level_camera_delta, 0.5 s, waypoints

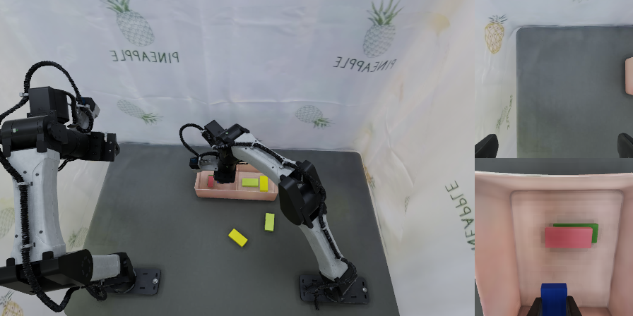R -40 862 446, -18 98 -2, 5 3 100, 18. L -353 619 405, 3 89 46, 100 -1 -5, 93. Camera 926, 1 85 52, 100 -2 0

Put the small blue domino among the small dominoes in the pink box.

R500530506503500499482 L500500500499501500501
